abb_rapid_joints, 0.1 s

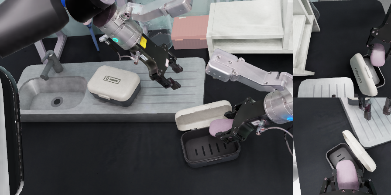R joints 62 68 -78 -105 46 26 38, 402 -144 124, 20 64 -74, 96 -29 0, 45. L joints -87 20 93 -63 -40 33 -57, 509 -24 154, 1 -50 -87, -100 -2 0, 41. Camera -5 -189 760, 57 28 -77, 18 -96 -22
T_ROB_R: MoveAbsJ [61.5,68.1,-78.1,-105.2,46.1,26.0,37.6], vmax, fine, tool0;
T_ROB_R: g_MoveTo 45.1;
T_ROB_L: MoveAbsJ [-86.6,19.7,93.0,-62.9,-39.8,33.2,-57.2], vmax, fine, tool0;
T_ROB_L: g_MoveTo 40.8;

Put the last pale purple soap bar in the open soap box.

T_ROB_R: MoveAbsJ [58.7,62.5,-80.3,-100.9,44.7,24.0,33.8], vmax, fine, tool0;
T_ROB_R: g_MoveTo 0.0;
T_ROB_L: MoveAbsJ [-84.2,16.9,93.3,-60.2,-39.5,32.1,-55.3], vmax, fine, tool0;
T_ROB_L: g_MoveTo 40.0;
